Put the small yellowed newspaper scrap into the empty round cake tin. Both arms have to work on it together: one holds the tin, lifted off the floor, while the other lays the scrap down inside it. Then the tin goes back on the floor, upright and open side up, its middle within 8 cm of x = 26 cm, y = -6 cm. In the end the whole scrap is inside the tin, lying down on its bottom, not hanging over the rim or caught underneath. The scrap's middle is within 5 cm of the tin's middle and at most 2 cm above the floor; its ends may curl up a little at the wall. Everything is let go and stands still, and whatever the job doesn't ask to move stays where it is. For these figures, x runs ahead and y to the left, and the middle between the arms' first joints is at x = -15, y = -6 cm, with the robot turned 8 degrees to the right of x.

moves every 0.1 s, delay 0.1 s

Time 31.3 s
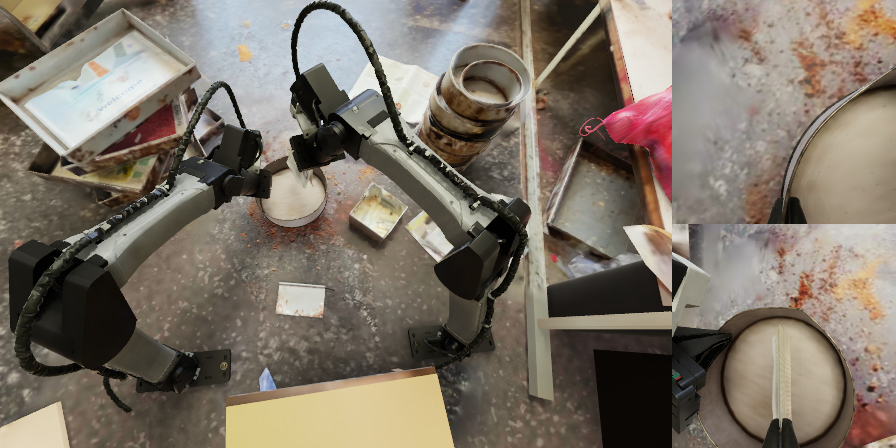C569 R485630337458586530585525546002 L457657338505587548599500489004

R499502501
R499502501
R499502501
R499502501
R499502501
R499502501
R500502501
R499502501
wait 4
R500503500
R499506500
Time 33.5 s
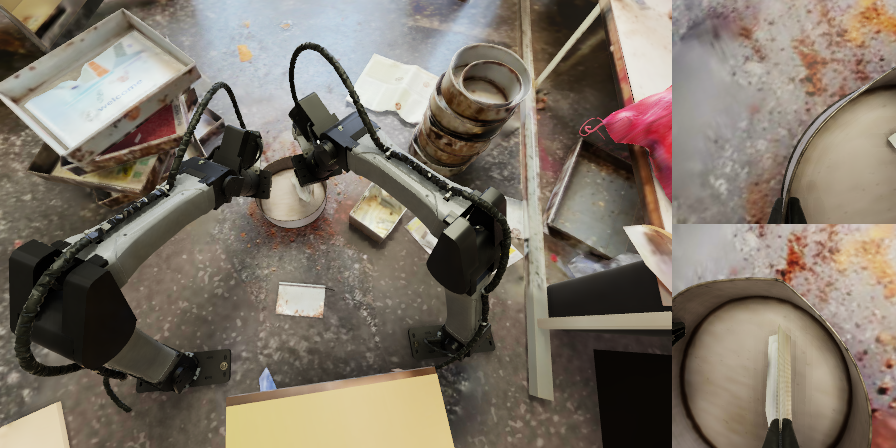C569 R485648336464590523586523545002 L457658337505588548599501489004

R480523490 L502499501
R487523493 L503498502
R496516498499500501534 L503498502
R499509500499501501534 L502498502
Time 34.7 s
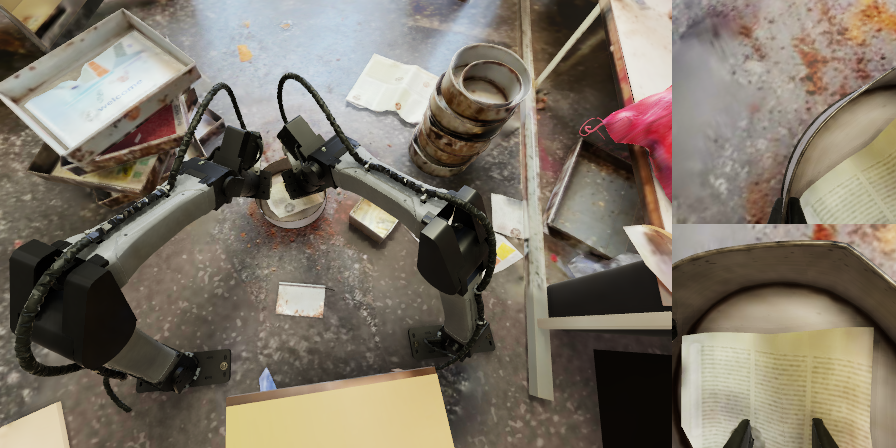C569 R478657332462590521585525546035 L457658337505588548599501489004

R492514499 L500498501
R492510502 L501498502
R493509505 L502498502
R493509507 L502498502
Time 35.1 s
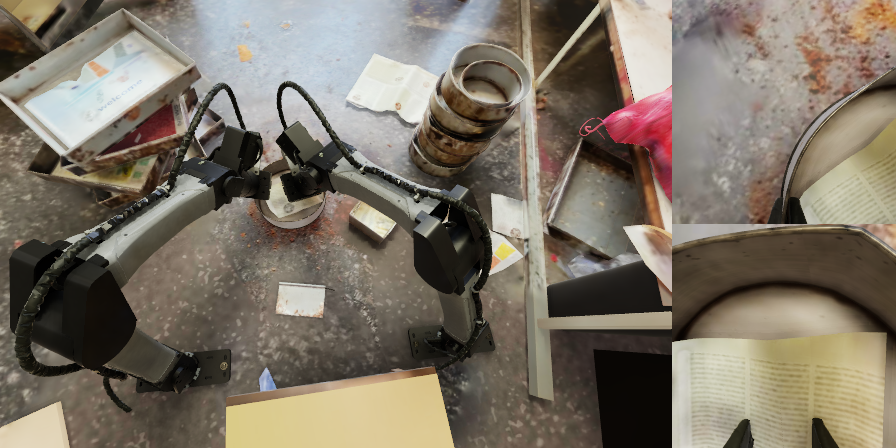C569 R477660332461590521585526546035 L456658337503588548599502489004

R497501506 L504503502
R502495502 L504508502
R509482498 L504517502
R513472498 L504524502
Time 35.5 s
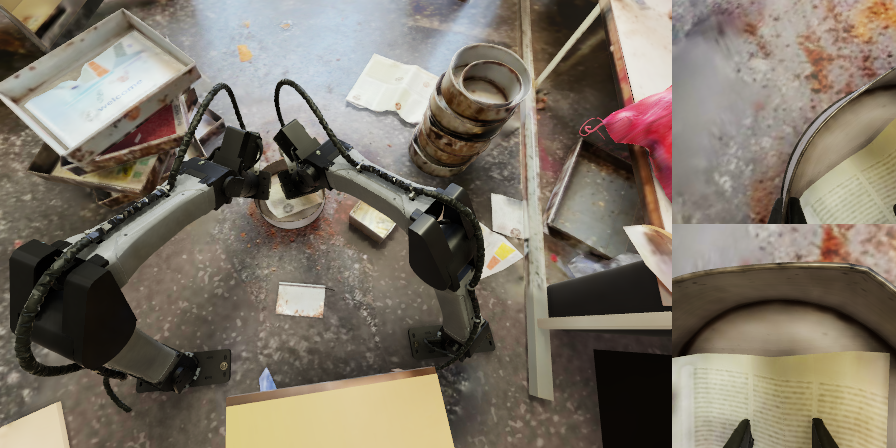C569 R475660334460589522585527546035 L456658337503588548599502489004

R512471497 L502527501
R511467496 L497532497
R509464496502497500500 L495536494496499503496
R508460496502497501500 L494537492495499504496
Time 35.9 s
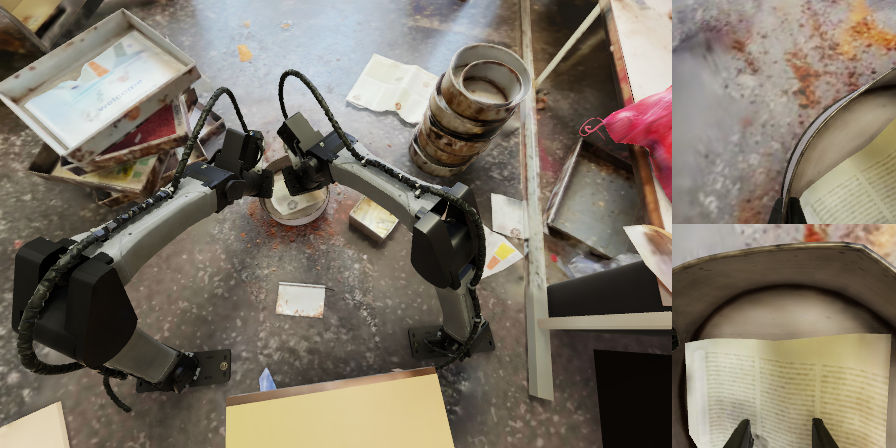C569 R479658334464591520586525544035 L459659340508585552599498488004

R507458498503497502500 L493536492495499504496
R505459498504497502500 L493531492495499504496
R504461497504497503500 L493530491495499504496
R504464497504497502500 L493530491495499504496
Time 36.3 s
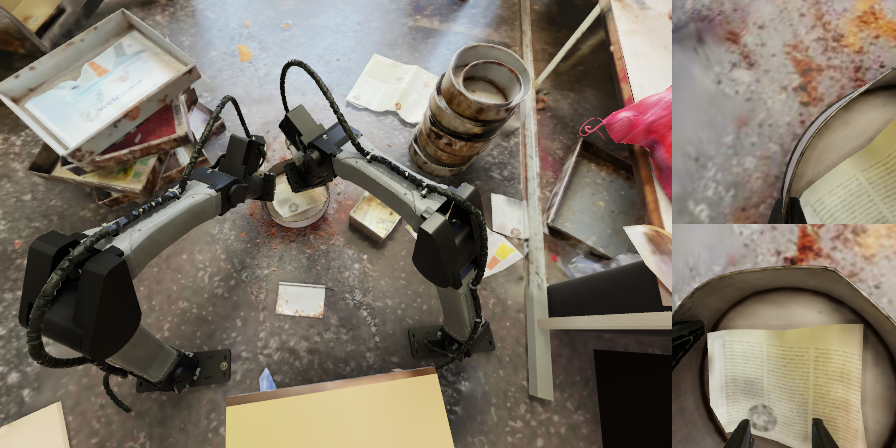C569 R480654335465592519587524544035 L459663340508585552599498488004

R504465497504498502500 L492532490495499504496
R504464498504498503500 L492534490495499504496
R503467498504498503500 L492533489495499504496
R503468498504498503500 L492531490495499504496
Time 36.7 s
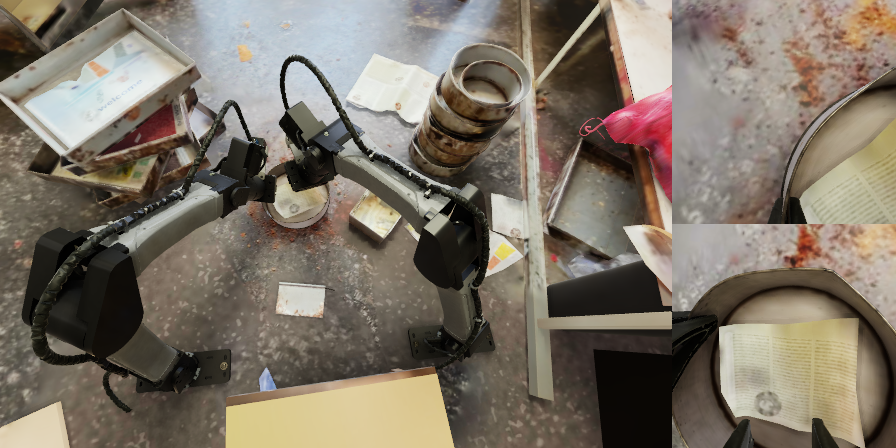C569 R481652334465592518587524544035 L459666340508585552599498488004

R501469499504498503500 L492527490495499504496
R501470499504497503500 L492525491495499504496
R500470499505497503500 L492524490494499504496
R501472498504498503500 L491524489494499505496
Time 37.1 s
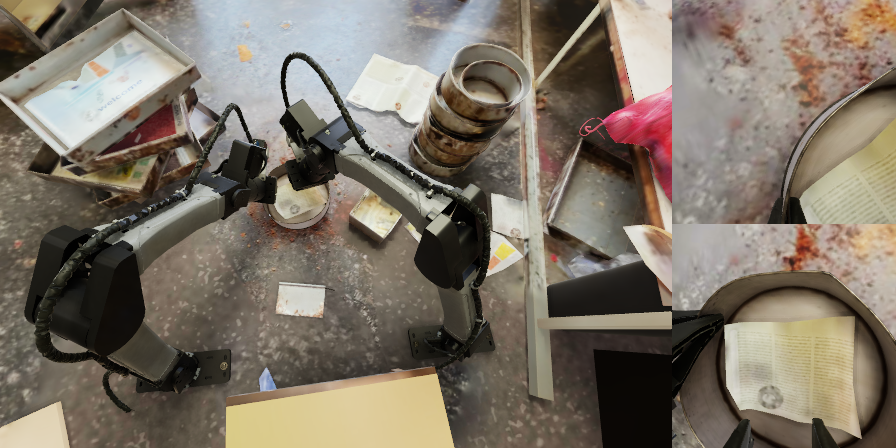C569 R481651334465592518587524544035 L459667340509584553599497488004

R500475498504498503500 L491524489494499505496
R500482499503499503500 L491524489494499505496
R499493500 L491521490495499505496
R500502500 L493514492496499504496
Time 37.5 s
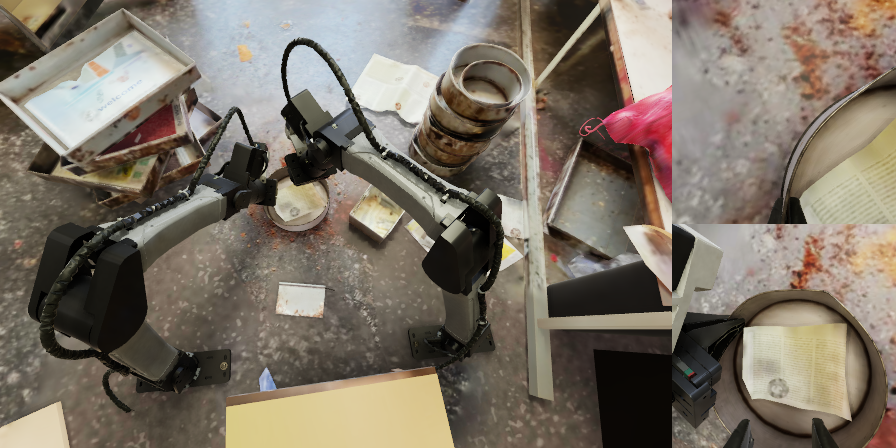C569 R482643334461590522585525546035 L458672338508587549599498488004

R500506500 L495505497
R500506500 L496503498
R500506500 L496503498
R500506500 L496503498
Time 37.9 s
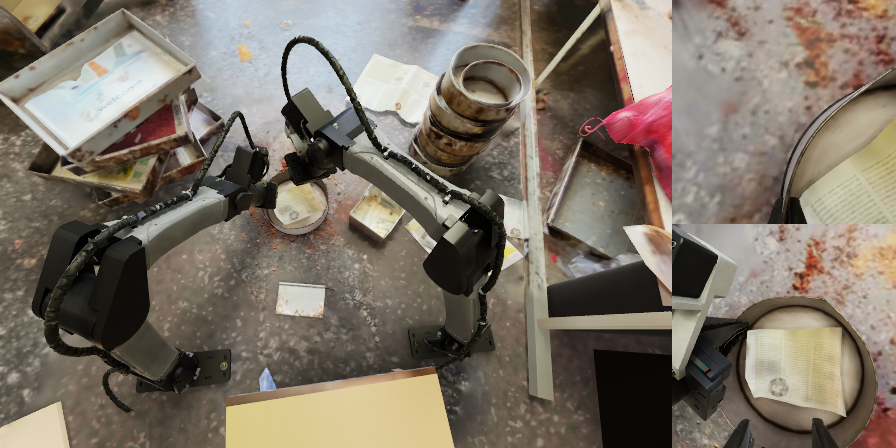C569 R482643334461590522585525547035 L458672338507587549599499488004

R500506500 L496503498
R500506500 L497503498
R500506500 L498503497
R500506500 L498503497
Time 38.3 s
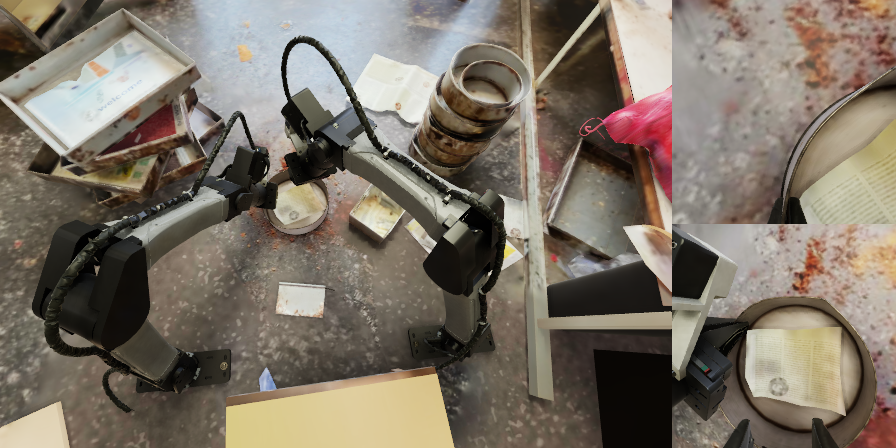C569 R482643334461590522585525547035 L458672338506587549599500488004

R500506500 L498503497
R500506500 L498503497
R500505500 L498503497
R499504501 L498503497
R499503501 L498503497
R499502501 L499503497
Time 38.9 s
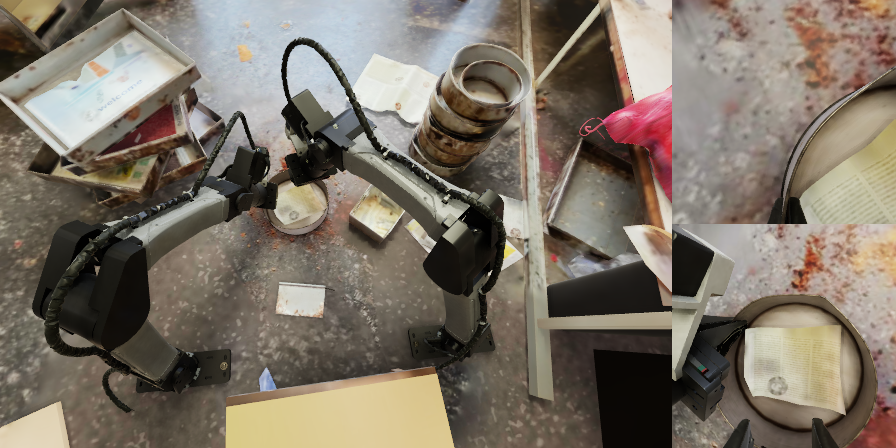C569 R482644334462590521585525546035 L458672338506587549599500488004

L499503497
L499503497
L499503497
L499502497499500500526
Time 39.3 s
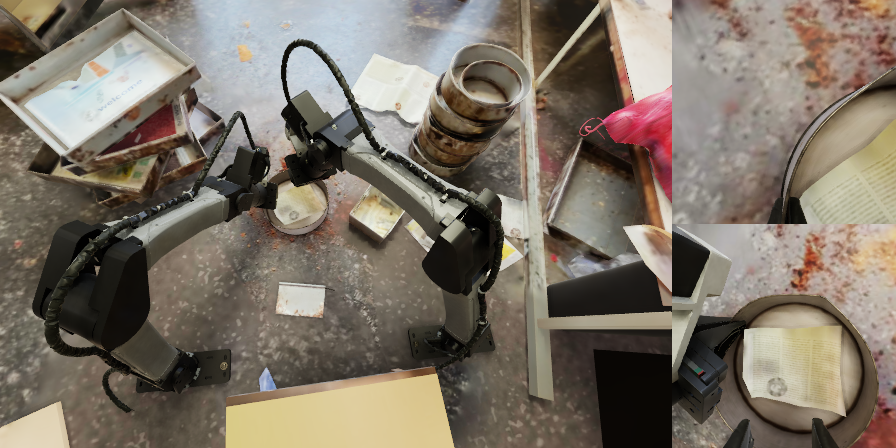C569 R482644334462590521585525546035 L458672338506587549599500488004

L499503497499500500526
L500501498499500500519
L504494506502500498500
L505491509504500497500
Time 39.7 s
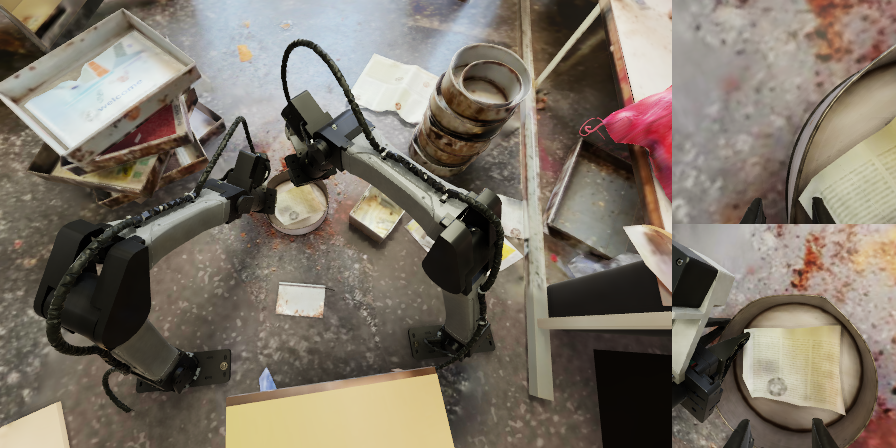C569 R482644334462590521585525546035 L457675335504589545599502488029

L505490509504500497500
R504497497 L505484509504501497500
R507495494 L505478509504501497500
R517491486502500501500 L502465504504501498500
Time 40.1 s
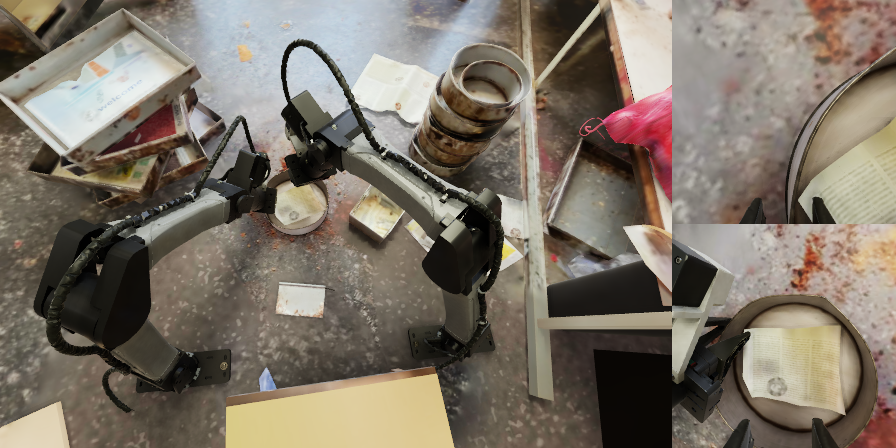C569 R482645334462590521585525546035 L457675336504589546599502488029

R525483479504501502500 L498454497503500498500
R523472481506501504500 L496453494
R522460483510501507500 L491449489503500498500
R522461483510501507500 L485453483
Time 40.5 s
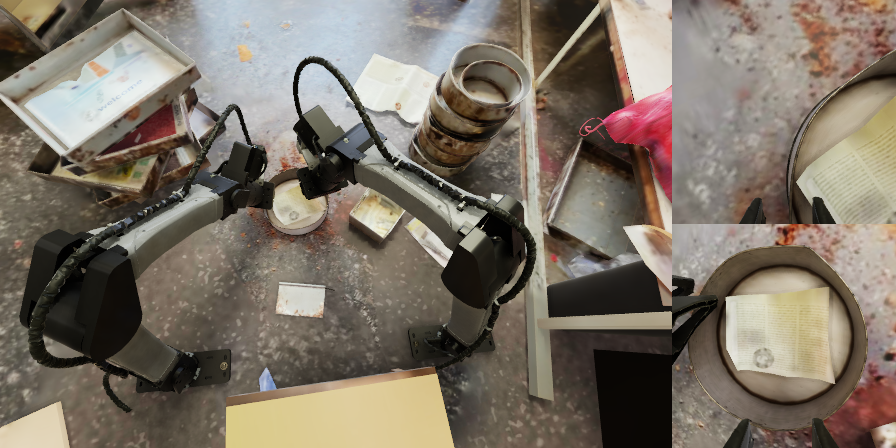C569 R489646327464591519586524545035 L457666335504588547599501488029

R525470480508501505500 L482460479
R526472481508501504500 L480464474
R527473480508502504500 L478470468
R526475481507502503500 L479477466498502499500
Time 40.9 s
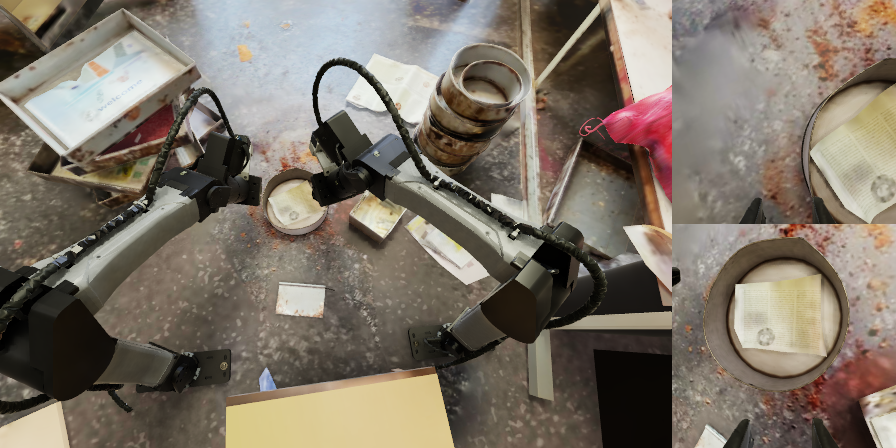C569 R497639319460588524585526546035 L451652330504586550600501490029

R522476485507502503500 L480481468498502499500
R517480490507501503500 L484484472498503499500
R516486492506501502500 L487488475498503499500
R514488494505501501500 L489490478498503499500
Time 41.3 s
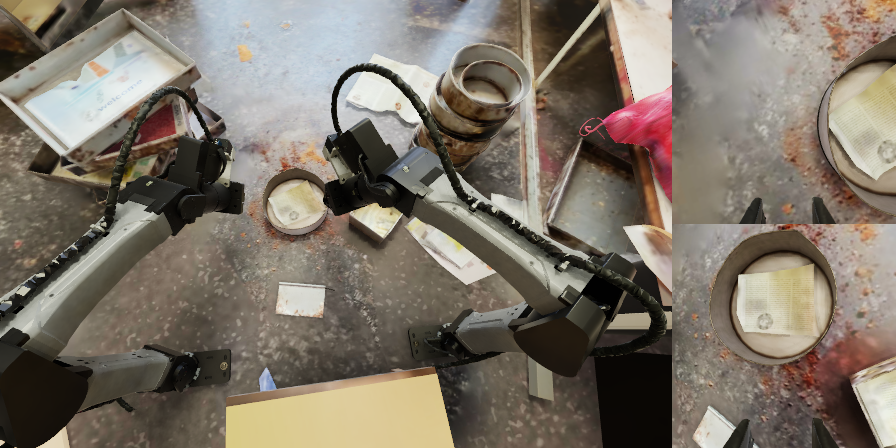C569 R502635315458586527585527546035 L445647323504587550600501491029

R511487495505501501500 L491491481
R510487496505501501500 L493492484
R510489496504501501500 L495493486
R510490496504501501500 L495493486
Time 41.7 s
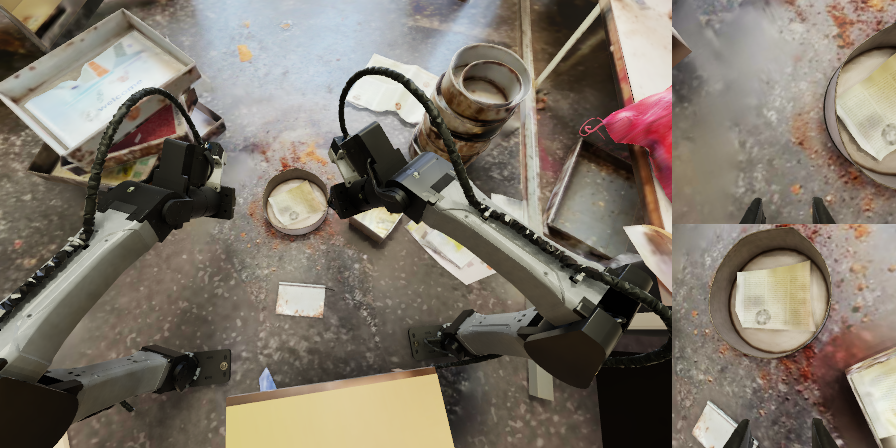C569 R504633313457586528585527546035 L442645320504587549599501490029

R509490496504501500500 L495494486
R509490495504501500500 L495493487
R508489496504500501500 L496493488
R508491496504500500500 L498495491
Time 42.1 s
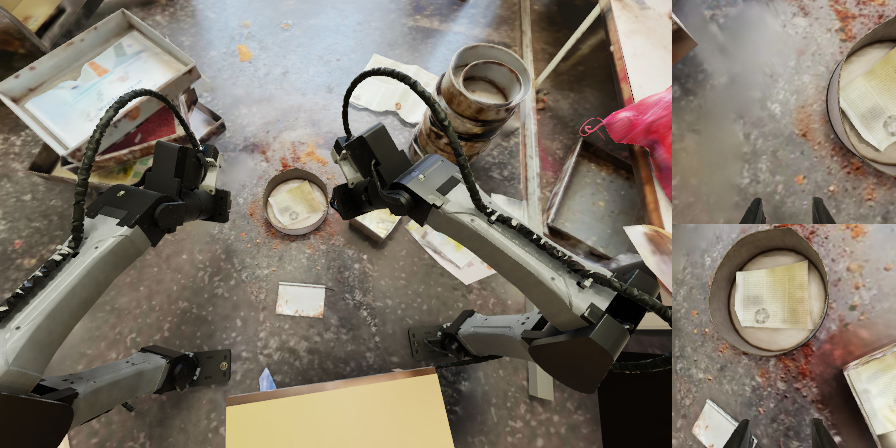C569 R505633313457585529585527546035 L441644317504588548599501490029

R507492497504500500500 L499496492
R506493498503500500500 L500498493
R506493498503500500500 L500497494
R506492498503500500500 L500497494
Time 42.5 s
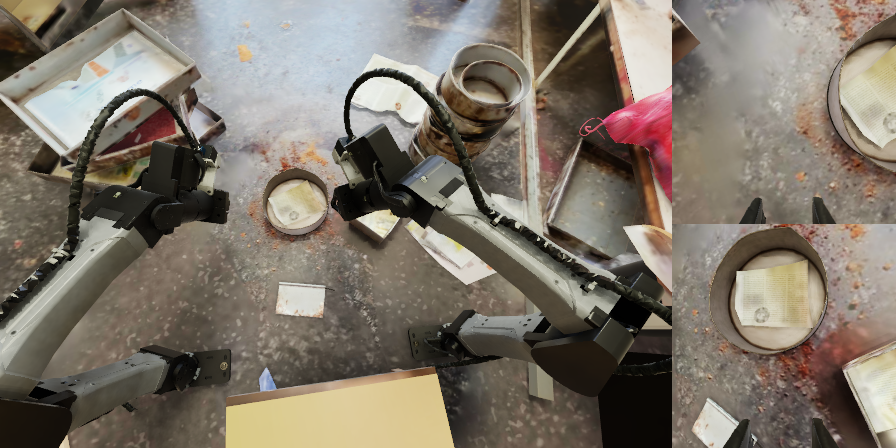C569 R506632312457585530585527546035 L440644317504588548599501489029

R505493498503500500500 L500497494
R504495499 L500497495
R503500500 L500498497
R501502500
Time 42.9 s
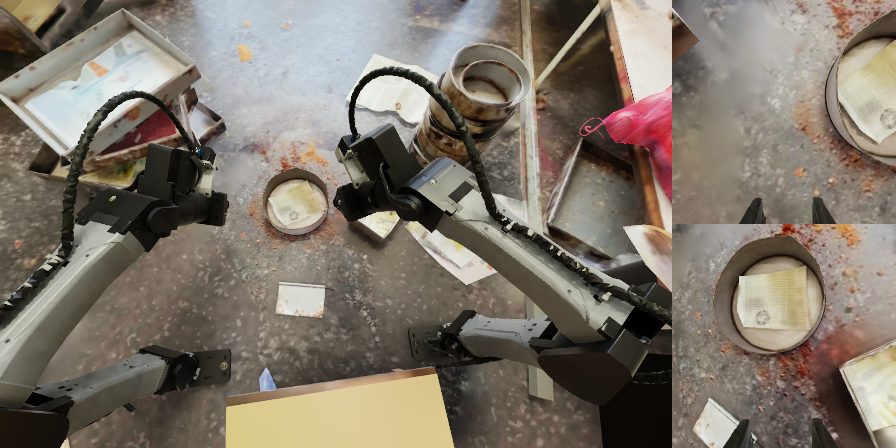C569 R507630312456584532585526547035 L440642315506587549599500488029

R501503500
R500502499
R500502499
hold
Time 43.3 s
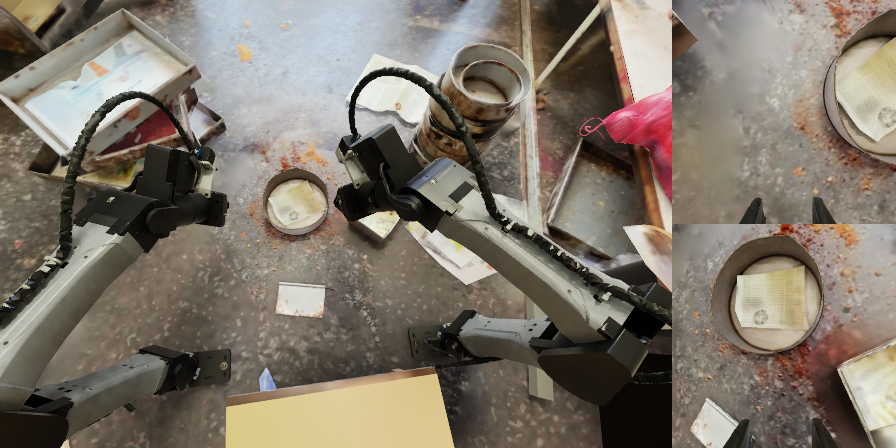C569 R507630312457584532585526547035 L440643315506587548599500488029

hold
hold
hold
hold
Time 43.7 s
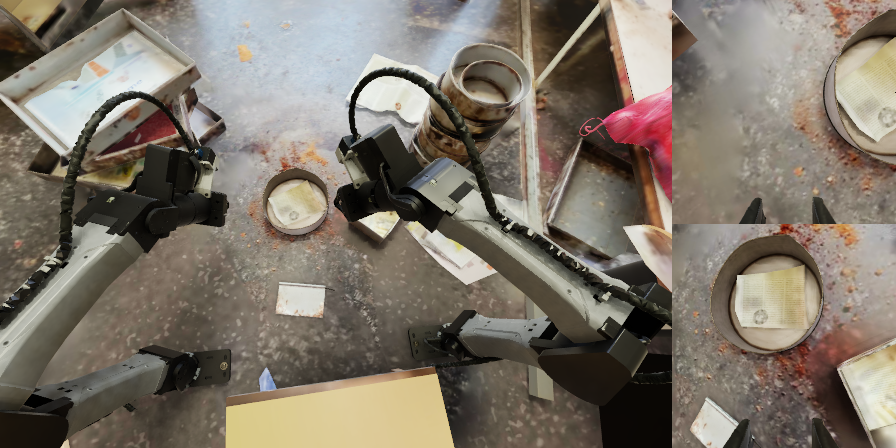C569 R507630312457584532585526547035 L440643315506587548599500488029

hold
hold
hold
hold
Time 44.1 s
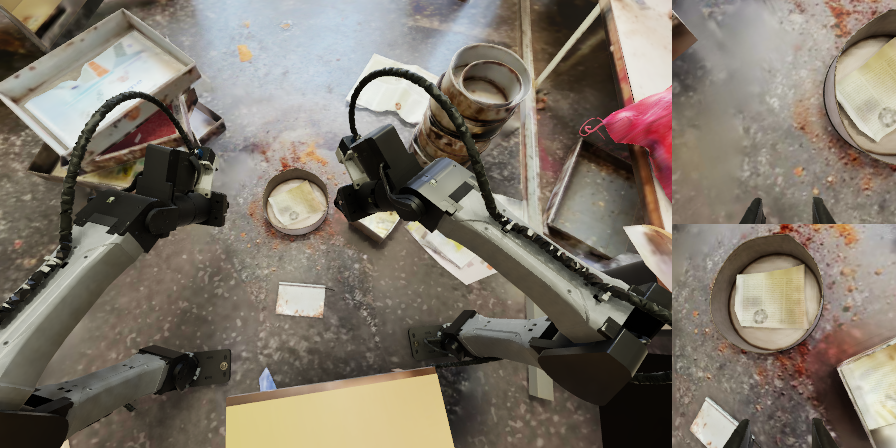C569 R507630312457584532585526547035 L440643315506587548599500488029

hold
hold
hold
hold
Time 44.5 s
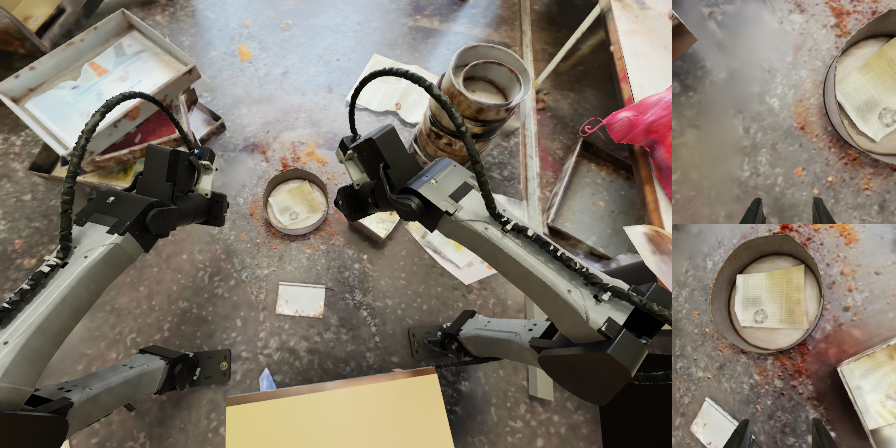C569 R507630312457584532585526547035 L440643315506587548599500488029

done
